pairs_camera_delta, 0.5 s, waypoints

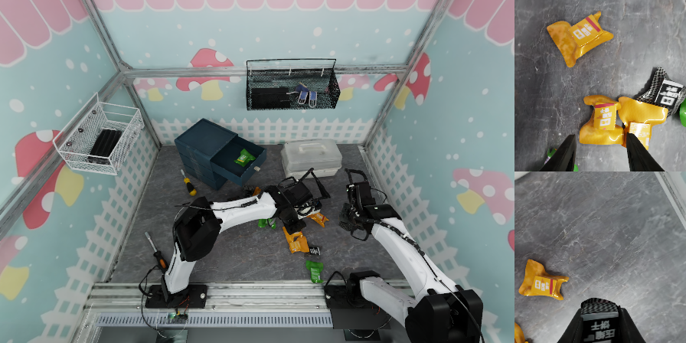R 352 169 809, 23 21 95, 90 32 -29, 30. L 149 200 833, 38 48 79, 32 73 -60, 48. Camera 859, 0 -63 -78

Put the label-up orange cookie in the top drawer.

R: position x=-10 y=-37 z=-6 rotation rx=+5.0 ry=-17.2 rz=-21.1 grip=-30 | L: position x=-4 y=+3 z=+2 rotation rx=-0.4 ry=-0.2 rz=+0.6 grip=+1
